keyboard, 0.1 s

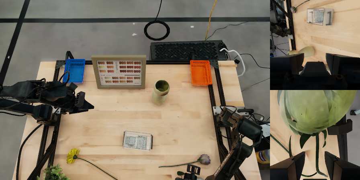R 206 986 -37, -22 97 10, -26 4 -96, 33. L -211 792 265, 75 66 -4, -66 75 3, 45. Camera 1047, -1 91 40, 100 1 0

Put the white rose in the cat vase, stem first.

R> w1 x33
